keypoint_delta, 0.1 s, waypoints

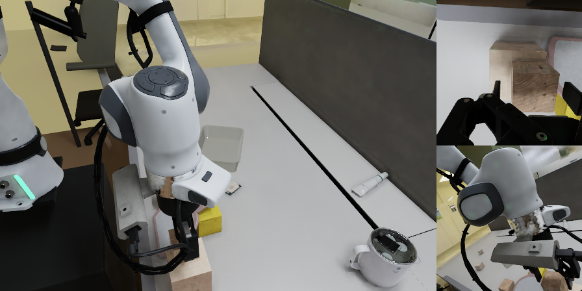R -64 490 338, 0 100 0, -31 0 95, 80. Camera 607, 1 60 80, 100 -1 0

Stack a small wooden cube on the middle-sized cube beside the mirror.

R499472500502501496498501504
